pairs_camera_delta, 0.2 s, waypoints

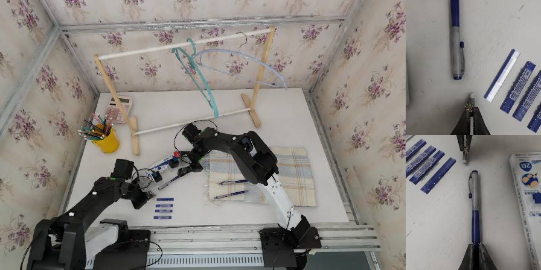R -94 167 976, -57 73 37, -56 -68 47, 8. L -210 245 918, 42 34 84, 53 66 -53, 5. Camera 923, -2 -54 -84

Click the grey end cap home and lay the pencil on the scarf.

R: position x=-3 y=+0 z=-1 rotation rx=-0.2 ry=+0.2 rz=+0.5 grip=-8 | L: position x=-1 y=-20 z=+5 rotation rx=+4.5 ry=-0.7 rz=-0.3 grip=-5
